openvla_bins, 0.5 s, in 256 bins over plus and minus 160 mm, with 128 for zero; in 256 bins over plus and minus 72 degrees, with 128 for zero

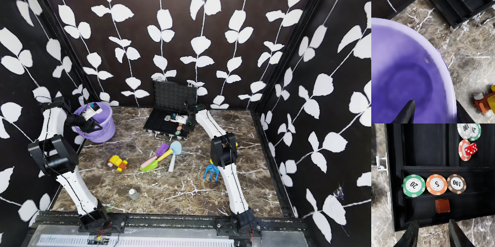R 3 22 1030, -28 35 89, 26 -86 43, 40. L -482 10 905, 42 22 88, 68 56 -46, 49. Camera 875, 2 -64 -77

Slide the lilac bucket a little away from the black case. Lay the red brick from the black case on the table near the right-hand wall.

132 127 145 134 137 122 109 126 119 112 130 128 128 138
